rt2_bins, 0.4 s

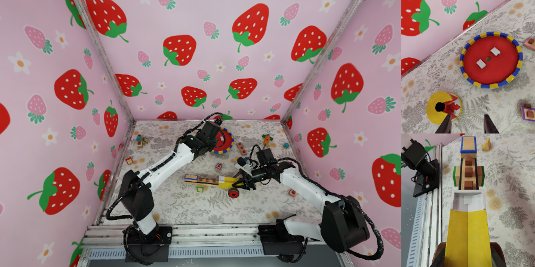R 194 -91 159, -7 87 -49, 90 -15 -40, 38. L 390 35 259, 75 -16 -64, -46 -82 -33, 31. Camera -114 86 904, 63 -2 -78, -2 -100 2

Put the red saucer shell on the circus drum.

0 103 129 115 123 97 142 255 141 103 106 120 156 103 170
